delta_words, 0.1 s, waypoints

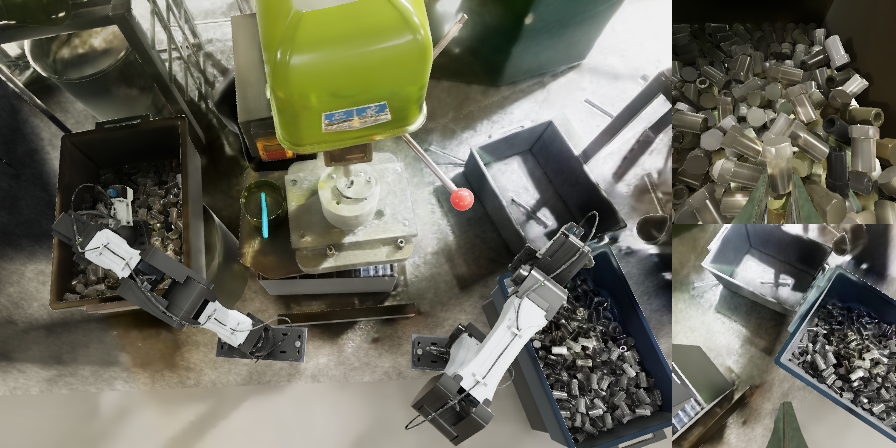R 402 1012 253, 35 84 41, 77 -2 -64, 0. L -498 1088 374, 5 82 57, 100 -9 5, 17. Camera 1183, -3 95 32, 100 3 0

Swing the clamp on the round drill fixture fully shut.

R right 3 up 15 away 6 tipaway 2 ccw 1 tipright 1 L left 8 up 2 ccw 1 tipleft 1 close 5
